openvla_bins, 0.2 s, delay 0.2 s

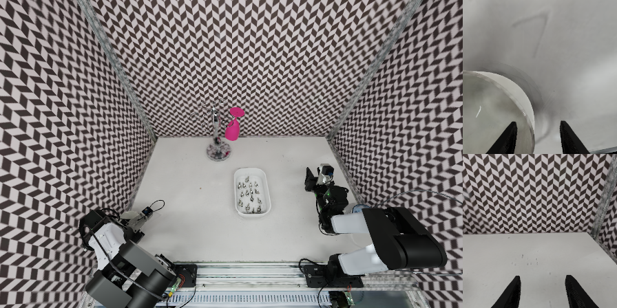R 374 73 768, 2 -74 67, 100 1 -2, 47. L -393 329 697, -8 41 91, 82 55 -17, 45. Camera 797, -1 -63 -78

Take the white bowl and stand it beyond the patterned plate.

128 128 128 128 128 128 127 128 128 128 127 128 128 129
